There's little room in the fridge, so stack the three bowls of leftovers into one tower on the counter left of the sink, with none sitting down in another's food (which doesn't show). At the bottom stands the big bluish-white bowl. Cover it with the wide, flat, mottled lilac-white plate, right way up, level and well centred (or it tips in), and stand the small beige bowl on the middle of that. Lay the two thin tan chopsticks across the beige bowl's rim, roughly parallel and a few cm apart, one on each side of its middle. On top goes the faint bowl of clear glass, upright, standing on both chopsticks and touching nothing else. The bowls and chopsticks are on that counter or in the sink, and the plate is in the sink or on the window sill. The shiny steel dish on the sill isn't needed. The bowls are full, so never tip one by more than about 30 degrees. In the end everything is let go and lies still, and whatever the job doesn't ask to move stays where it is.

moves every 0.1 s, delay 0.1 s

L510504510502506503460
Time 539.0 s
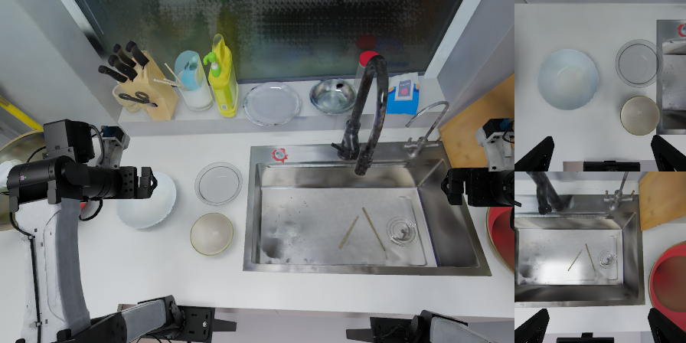C560 R591638314504589546600498494095 L413641327503590543600499496095

L520508520503512507460
L529512528505517510460
L529513533506519511465
L526513535507518512475
L526512537508519512491
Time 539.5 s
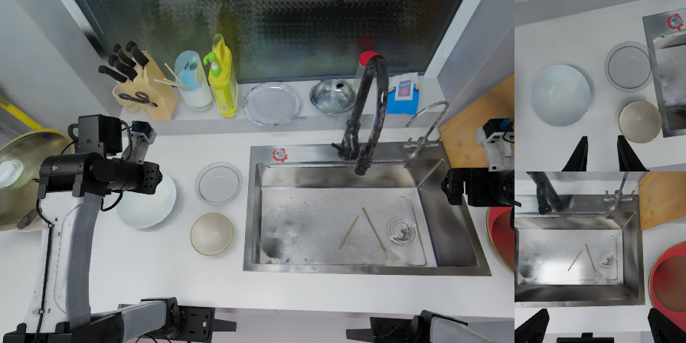C560 R591638314504589546600498494095 L423645334504589545597507477026

L527511537508519513500
L528511537509520513500
L528511537509520513500
L528512537509520513500
L529511537509520513500
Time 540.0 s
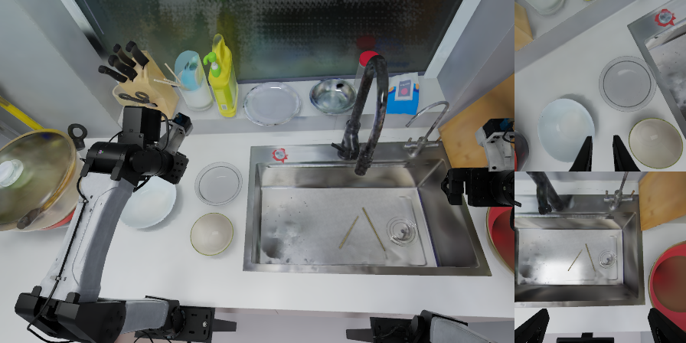C560 R591638314504589546600498494095 L434651346504586550585523454022

L530512537509521513500
L530512536508521512500
L530512536508522512500
L531510537509522512500
L533506538510522512500
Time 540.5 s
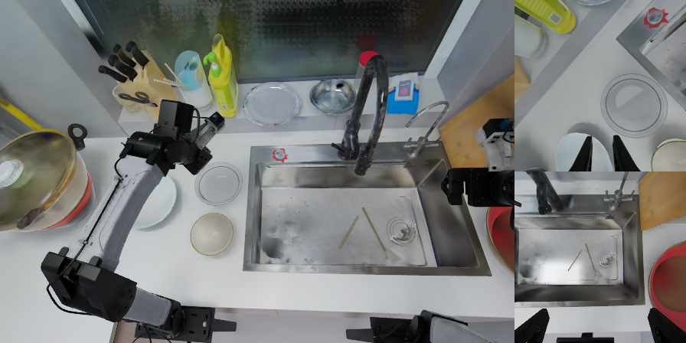C560 R591638314504589546600498494095 L446659359505584553565537434022

L534502538511522511500
L534502538512522511500
L533504537511522511500
L534506537510522511500
L535506537510522511500
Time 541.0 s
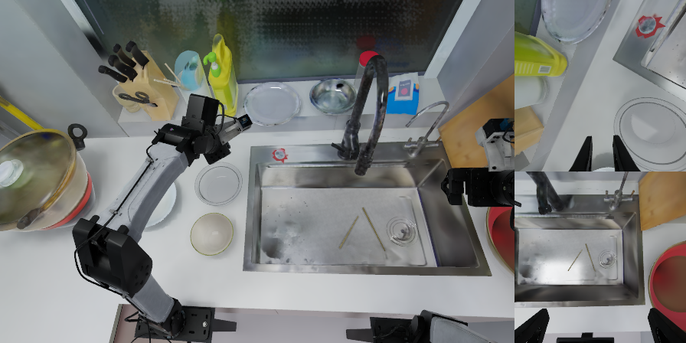C560 R591638314504589546600498494095 L457665371509581558539550423022

L535507536510522511500
L535508535510522511500
L535508535510522511500
L535510534509522511500
L535511533508521510500
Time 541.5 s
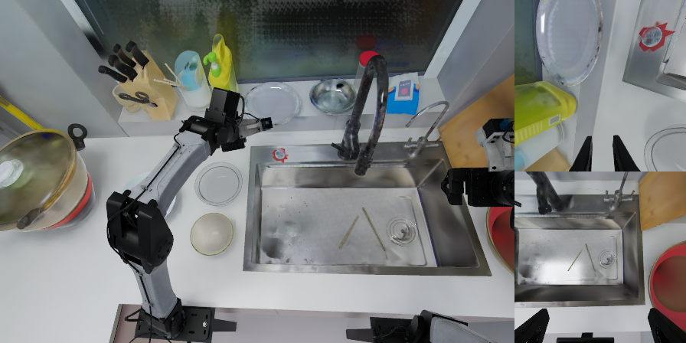C560 R591638314504589546600498494095 L469671384513578561510560421022

L526506523506516507500
L524507519505514505500
L523506517505513505500
L525507519505513504500
L522507514504511503500
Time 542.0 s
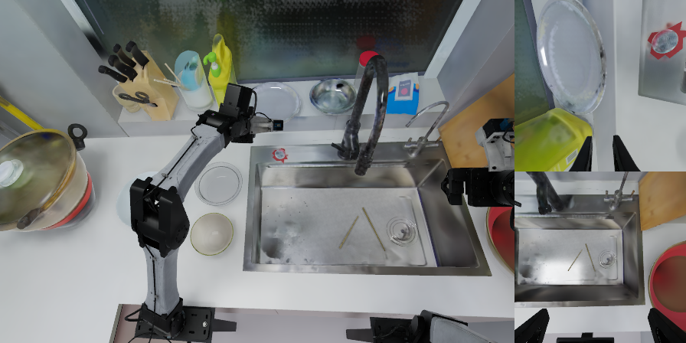C560 R591638314504589546600498494095 L476676393516576563489565424022

L518509510502509502500
L515507509502507501500
L515505510502507500500
L515506508502506500500
L515507507501506500500
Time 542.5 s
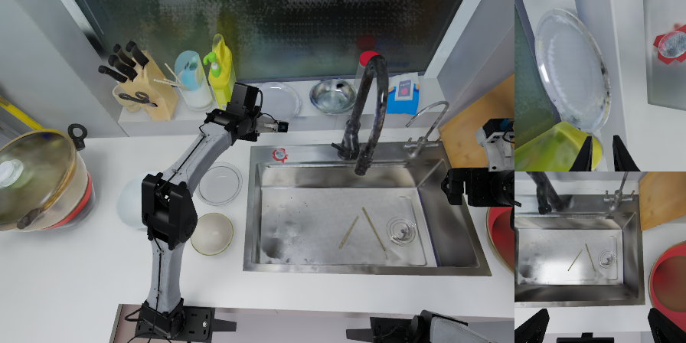C560 R591638314504589546600498494095 L480679397518576563480565427021

L515506506501505500500
L514506507501505500500
L513506505501505500500
L510505503501504499500
L509503502500503499500
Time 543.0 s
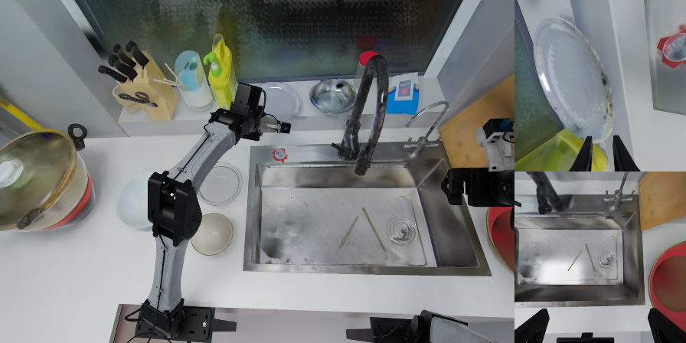C560 R591638314504589546600498494095 L482681399519575563476566429021

L509502502500503498500
L508503501
L508503501
L507503501
L505501501
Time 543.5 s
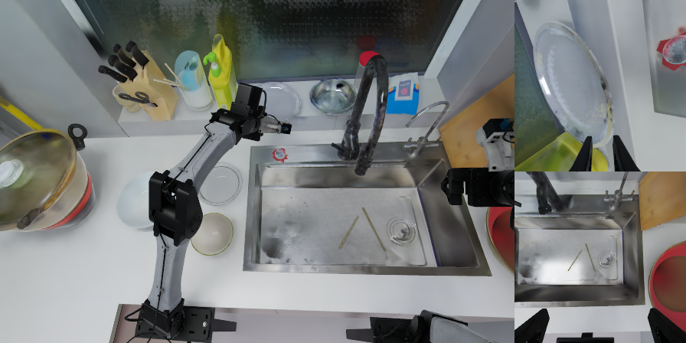C560 R591638314504589546600498494095 L483682400520575562475566429021

L503499500
L502498501
L500498501
L500498501
hold
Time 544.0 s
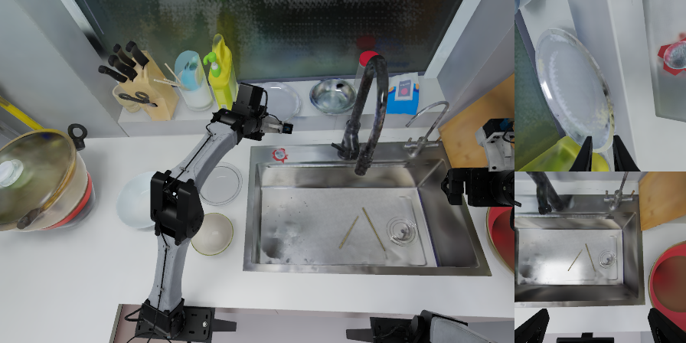C560 R591638314504589546600498494095 L484682400522575562475566429021

hold
L498507500
L496513501
L496515501
L497517502
L498513504
L499514506
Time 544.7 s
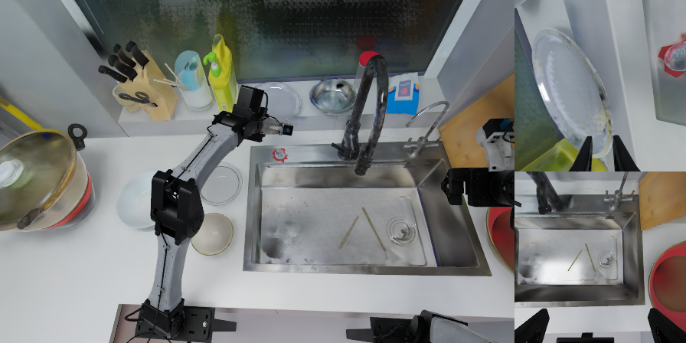C560 R591638314504589546600498494095 L485684400522574563475567430021

L499513506
L500509507
L499506508
L499504507
L498503504
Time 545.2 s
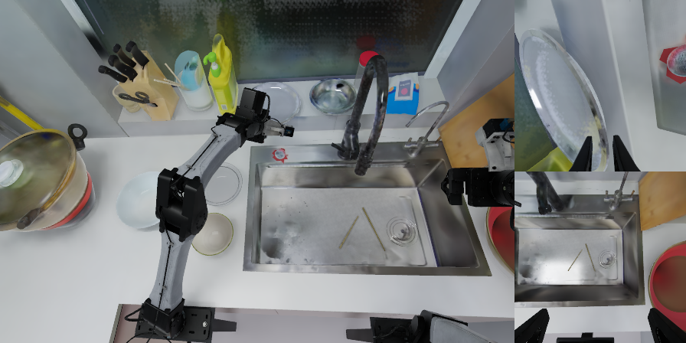C560 R591638314504589546600498494095 L486689402522575562474566429021

L498502502
L498501502
L497501502
L497501502
L498501501
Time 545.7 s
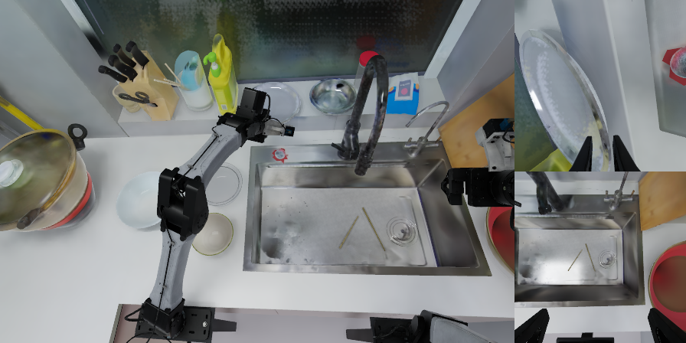C560 R591638314504589546600498494095 L486689403522575562474566430021

L498501501
L498501501
L498501500
L498500500
L498500500
L498500500
L498500500
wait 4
L500500499500500500479
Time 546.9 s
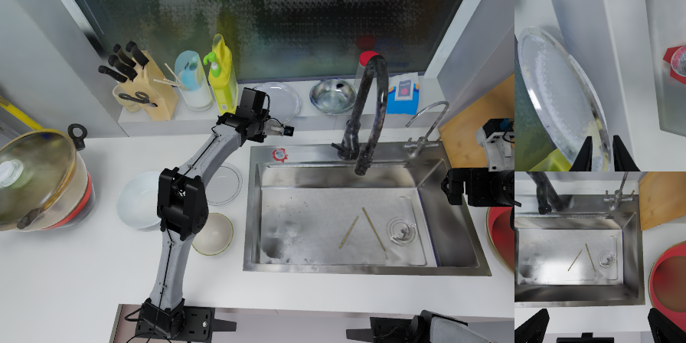C560 R591638314504589546600498494095 L485689403522575562474566430021

L500500499500500500479
L500500499500500500493
hold
hold
L501497501
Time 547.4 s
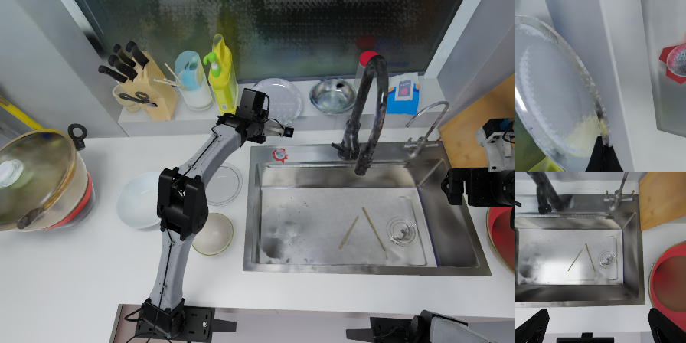C560 R591638314504589546600498494095 L485690403522576561474565429002

L501482501
L502466501
L507446488
L513432477503499499498
L512442465
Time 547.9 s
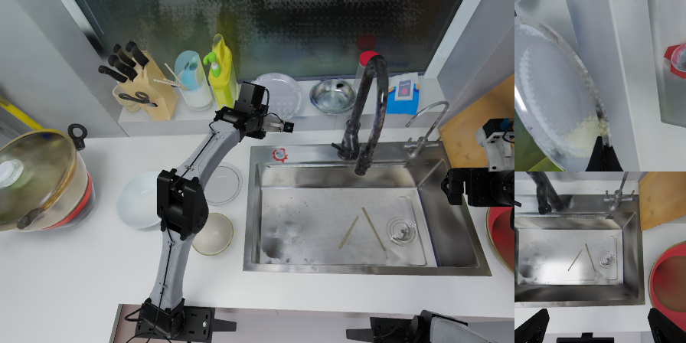C560 R591638314504589546600498494095 L485683402522576562474565429002

L514444457
L513444455503499498498
L506450455504498498498
L500462455504497498498
L497470456504497498498
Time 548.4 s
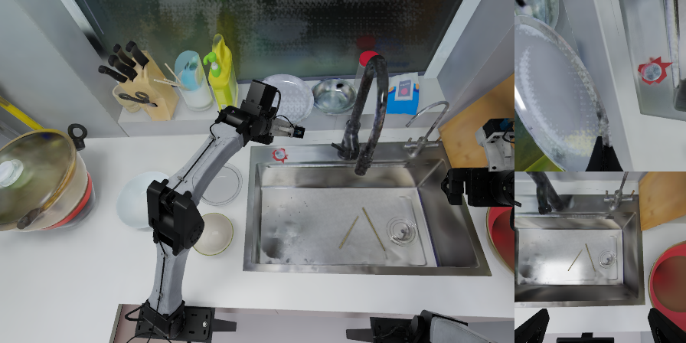C560 R591638314504589546600498494095 L491672386522578559472563427002

L495474458505496497498
L494473461506495496498
L490474464507490495498
L486475466507485495498
L480478469507480495498
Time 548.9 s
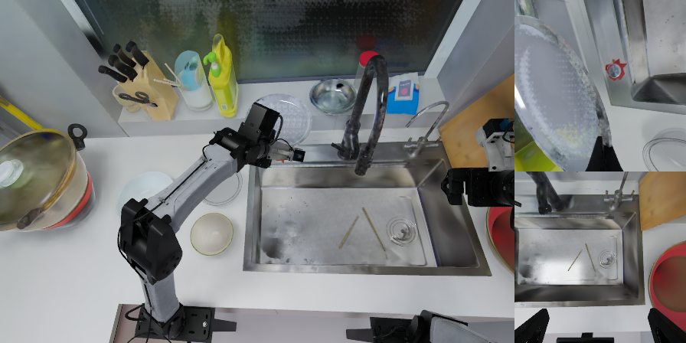C560 R591638314504589546600498494095 L488672367517580557473560424002

L474482471506477495498
L468485474505474495498
L463487477505471495498
L459489479504470496498
L456491479503469497498
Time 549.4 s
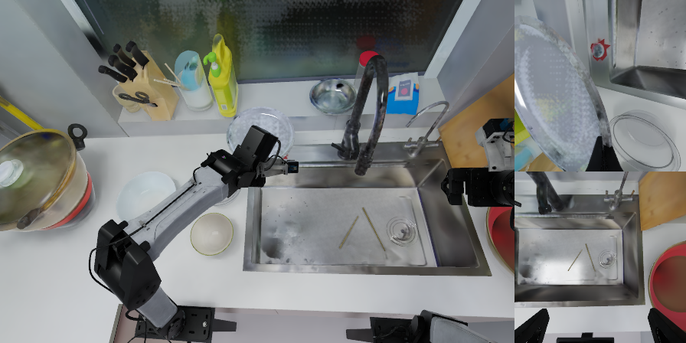C560 R591638314504589546600498494095 L479672354504580560494560420002

L453493480502468498498
L451494481502468498498
L448495483502468499498
L446496484501468500498
L442496487501467500498
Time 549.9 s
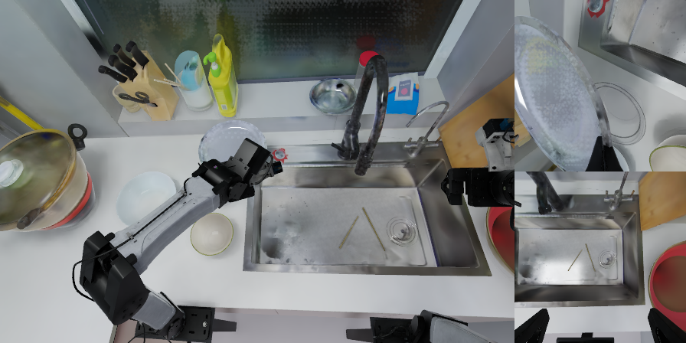C560 R591638314504589546600498494095 L466674346486581556523558422002

L441497488501467501498
L441498488501468502498
L442497488501469502498
L442498489501470502498
L442498490501471503498
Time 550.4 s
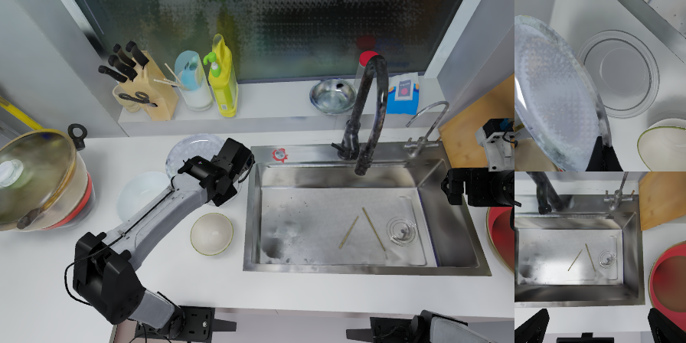C560 R591638314504589546600498494095 L447678343469584544552554434002

L443499491500472503498
L444501491500473504498
L446505491499475504498
L447509490498477505498
L452513491497480505498
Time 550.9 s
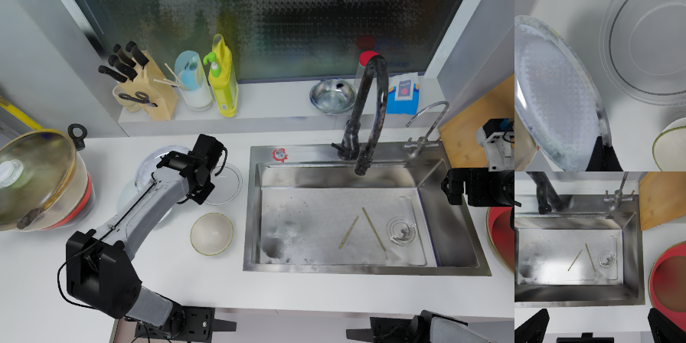C560 R591638314504589546600498494095 L428681342458585531573552455002

L459514492497483505498
L467514494497487505499
L475514495498491505498
L480512496499494504498
L483511495499496504498
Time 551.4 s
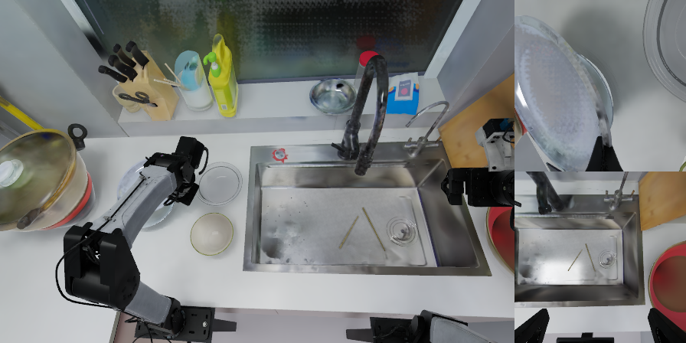C560 R591638314504589546600498494095 L416687340453586520580551468002

L484509496499497504498
L486507496498498504498
L488506496498498504499
L488506496497499505498
L489506495497499505498
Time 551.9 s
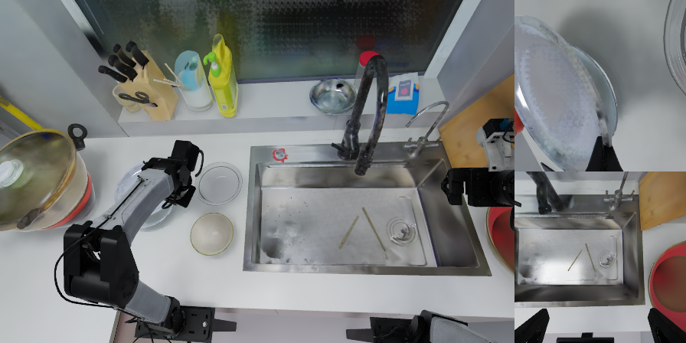C560 R591638314504589546600498494095 L413691340453586520581551472002

L489505494496499505498
L490504494497499505498
L491502494497500505498
L491501494497500505499
L491500494497500505498
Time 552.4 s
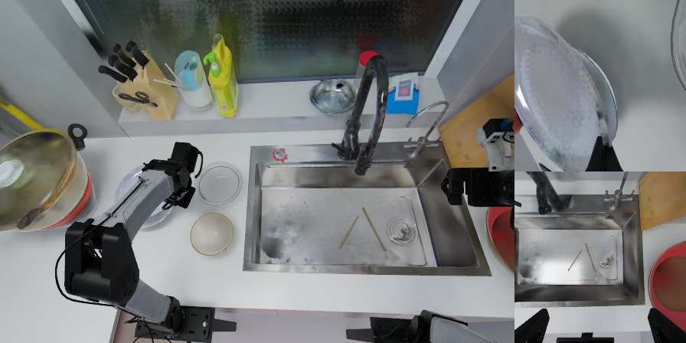C560 R591638314504589546600498494095 L412693340452586519581551472002

L492499494497500505498
L492499493496500505498
L492499493496500505498
L492499493496500504498
L493499494497499504498
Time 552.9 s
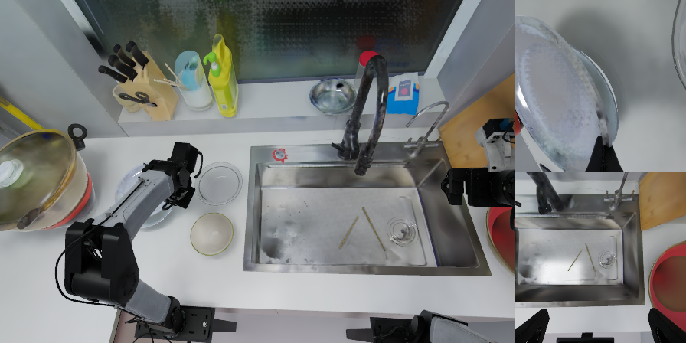C560 R591638314504589546600498494095 L411693340452586519581552472002

L495499496498499503498
L497499498
hold
hold
hold
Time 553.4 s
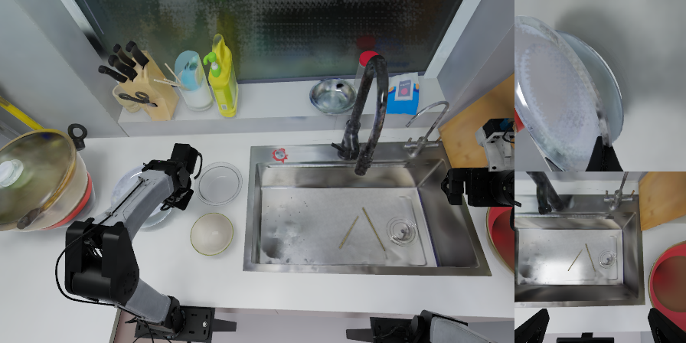C560 R591638314504589546600498494095 L410693339449584517579554471002

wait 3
L496503499502500496498
L491506496504500493498
L492506496503500493498
L499505499504501493498
L506503506505503495498
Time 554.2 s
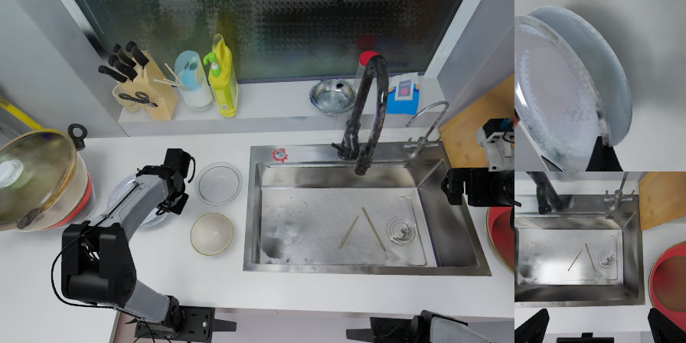C560 R591638314504589546600498494095 L406696336450586514581552472002

L508506506505503495498
L507504504504503496498
L507504504503502496498
L506505504503502497498
L506507503503502497498
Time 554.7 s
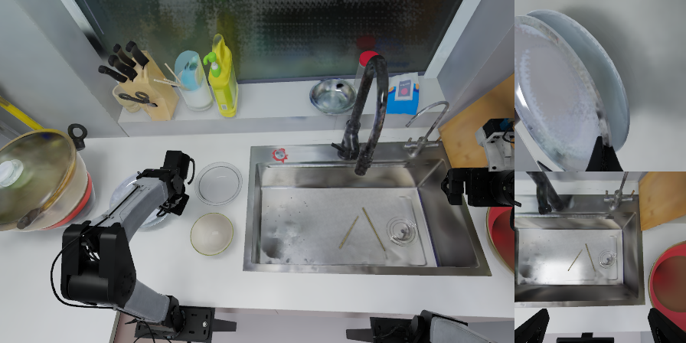C560 R591638314504589546600498494095 L406698336451586516582551473002

L506509502502502497498
L506508503502502497498
L506505504502502497498
L506505503501502497498
L506505501500502497498
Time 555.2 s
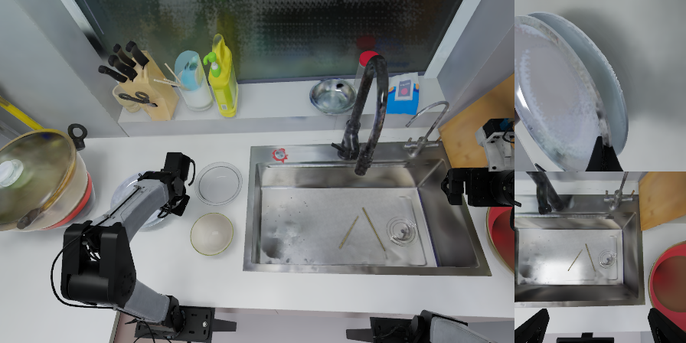C560 R591638314504589546600498494095 L406699337451586518582552474002

L506505501500502497498
L506504501500502497498
L506504501500502497498
L506504500500502497498
L505504500499502497498
L504503499499501497498
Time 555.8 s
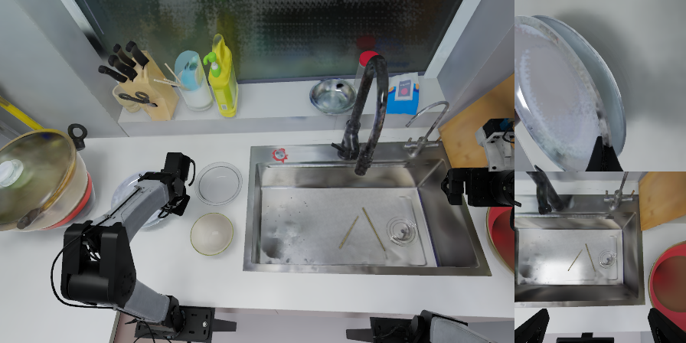C560 R591638314504589546600498494095 L406700337452585519581552474002

L503502499
L503502499
L504502499
L504502499
hold
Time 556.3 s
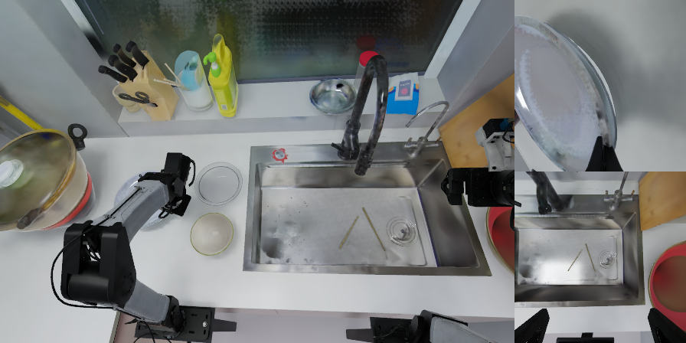C560 R591638314504589546600498494095 L407701337455587519583549473002

L496498500
L495497500500499503498
L496498500500500503498
L496497500
L496498500
L496498500
L497498500
L497498500
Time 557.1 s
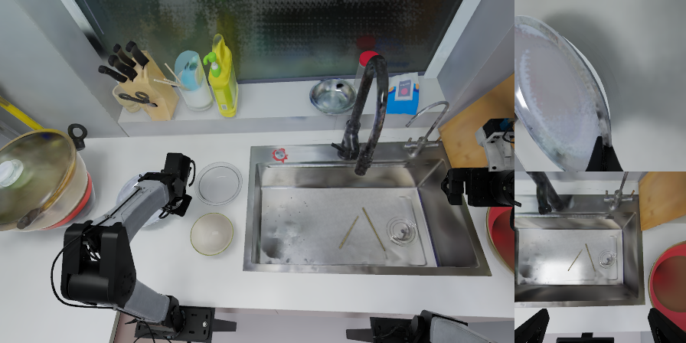C560 R591638314504589546600498494095 L408701337456588519583548472002

L497498500
L498498500
hold
hold
hold
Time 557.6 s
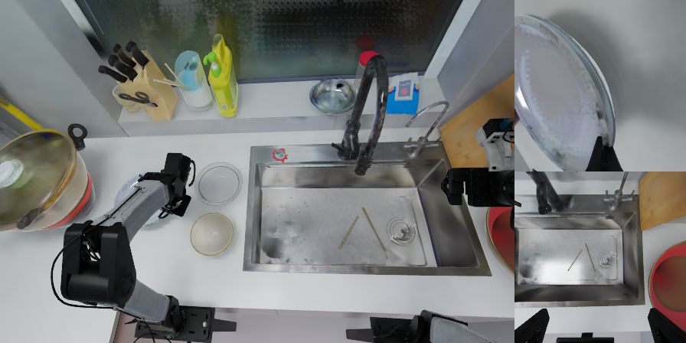C560 R591638314504589546600498494095 L407701337454587518582549472002

hold
L501500501499499494514
L502500501496499489512
L504500501495500484517
L508501501493500480508
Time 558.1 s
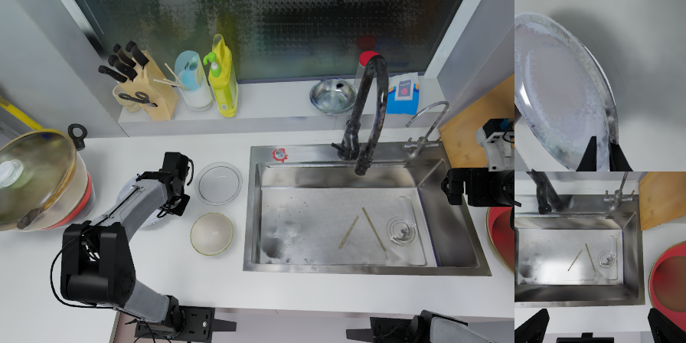C560 R591638314504589546600498494095 L406700337457588517584547472015

L512500499493501481505
L515498499494502483500
L517490496496502487500
L517484494497501490500
L514487494498501492500
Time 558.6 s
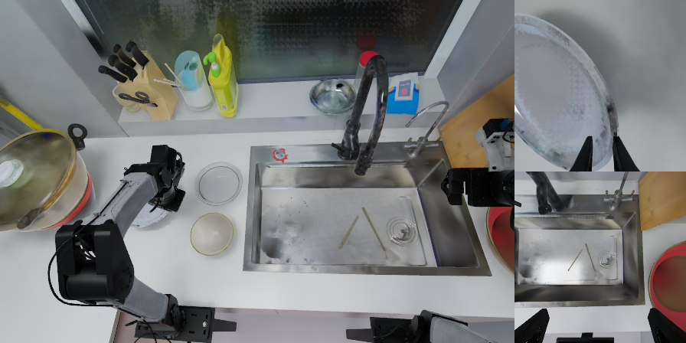C560 R591638314504589546600498494095 L408698337470594512590533471021

L512490496499501493500
L510492498500500494500
L510493500501500494500
L509493502502500494500
L509493502502500494500
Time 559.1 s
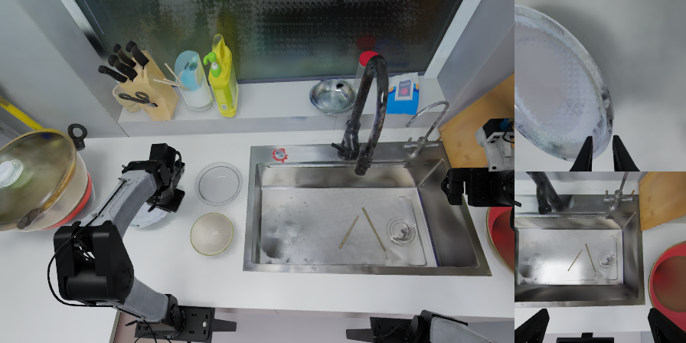C560 R591638314504589546600498494095 L408697335471595509590530470021

L508494502502500495500
L505495502502500497500
L503498501
hold
hold
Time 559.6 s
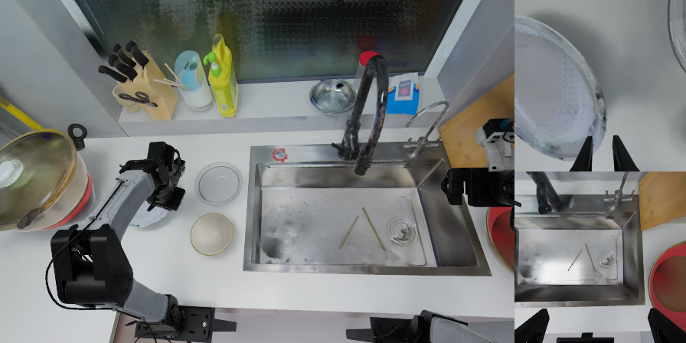C560 R591638314504589546600498494095 L410695336476596511592527470021

hold
hold
L493501494500500500479
L486501489500500500479
L483502485500500500492
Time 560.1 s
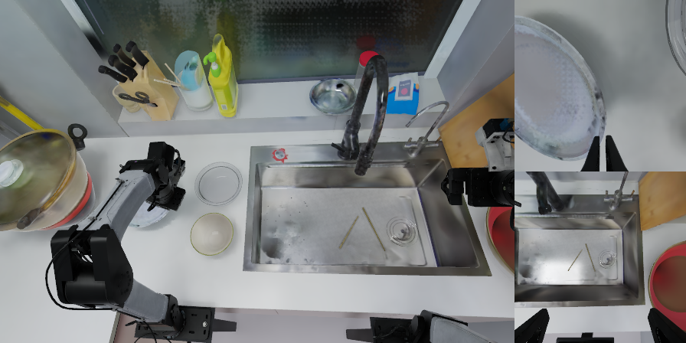C560 R591638314504589546600498494095 L410695336476596511592526470004

L485504487
L490506491
L494507494
L495511495
L495513496
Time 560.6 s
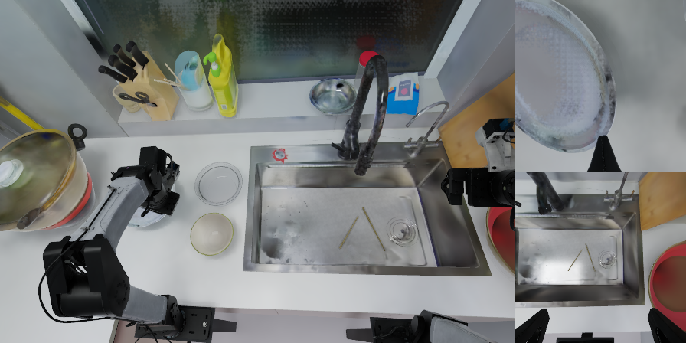C560 R591638314504589546600498494095 L407694332476596511592526471000

L496515497
L496512497
L495513498
L494513499
L493516499
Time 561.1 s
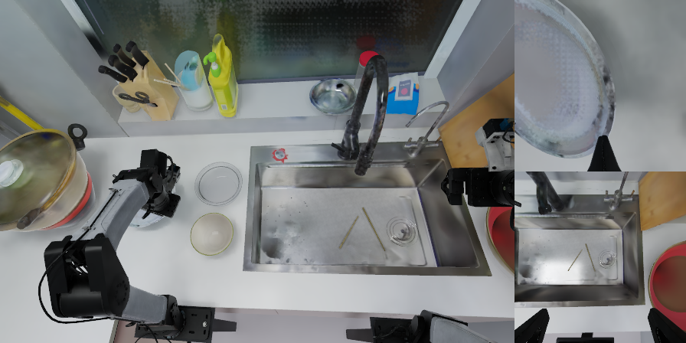C560 R591638314504589546600498494095 L407697332476596512592527471000

L494516499
L495515498
L496514497497501501500
L496514496496501501500
L496514495496501501500
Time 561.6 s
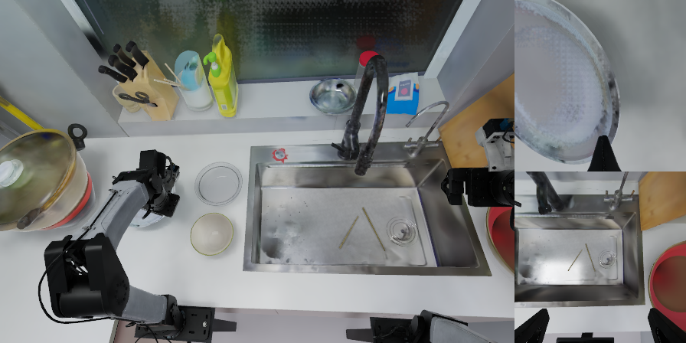C560 R591638314504589546600498494095 L406697333476596514592528472000

L497514495496501500500
L497511495496500500500
L497506497
L499502500
hold
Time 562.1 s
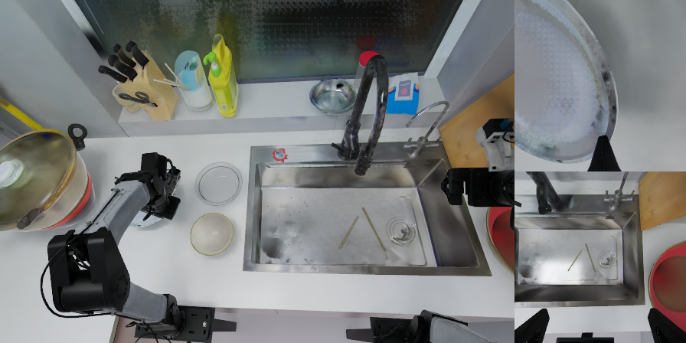C560 R591638314504589546600498494095 L405701332476596511592526470000

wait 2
L500485500
L500471499
L510462496503501500500
L521459490505502500500
L532465481506502499500
L538471479506502499500
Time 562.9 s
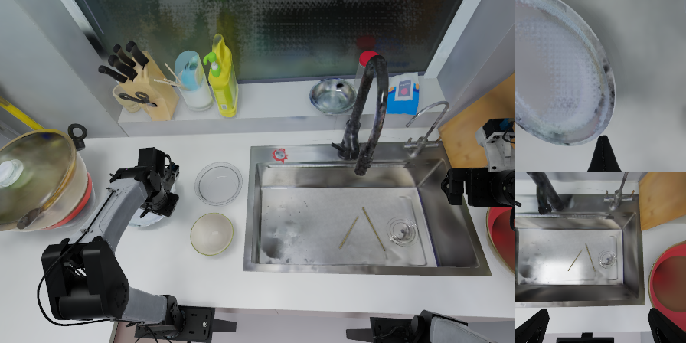C560 R591638314504589546600498494095 L408693331476596513591527469000

L538480477506500499532
L537488474505498500532
L536492474504497501521
L535492476505497501500
L534494477506496501500
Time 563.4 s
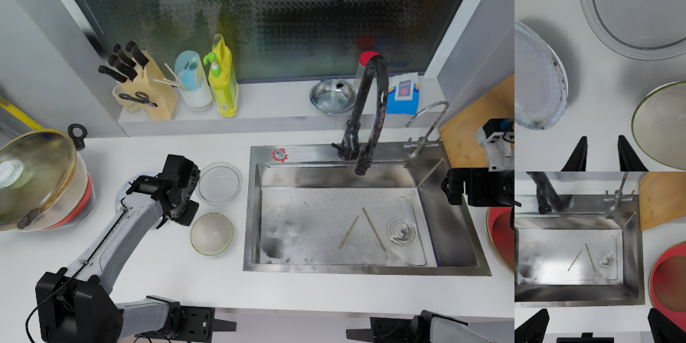C560 R591638314504589546600498494095 L426687324479596520589528464031

L533495477506495501500
L533497477507495500500
L532498478507495500500
L531501479507495500500
L530501481507494500500
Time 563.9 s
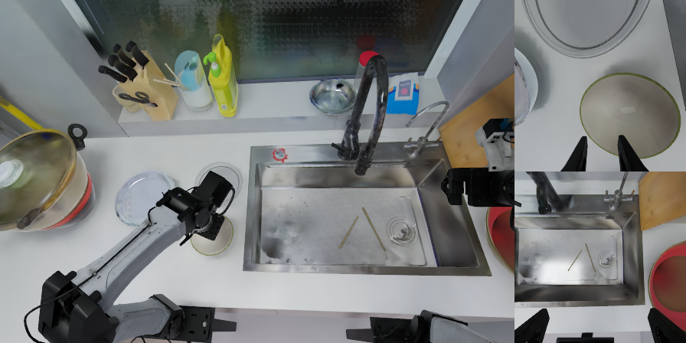C560 R591638314504589546600498494095 L443688316480595525588529462031

L518500488506494501500
L514504490505494502500
L512505491505495502500
L513505491505496502500
L513504493505497501500
